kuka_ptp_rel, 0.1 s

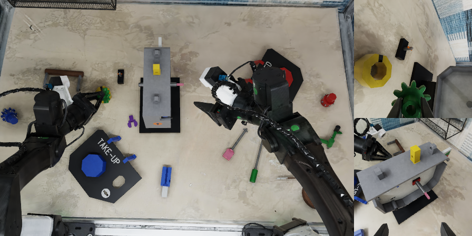R joints 22 77 63 -22 -31 -23, 329 -77 254, 45 73 -52, 86 -50 3, 57. L joints -2 89 30 24 27 -55, 377 216 88, 72 -48 -50, 23 -51 83, 17. Camera 33 -11 1002, 30 0 -95, 3 -100 1

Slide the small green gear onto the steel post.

R: GRIP(58.1)
L: PTP_REL {A1 -0.19, A2 0.87, A3 -0.68, A4 3.47, A5 2.29, A6 -3.74}
L: GRIP(0.0)
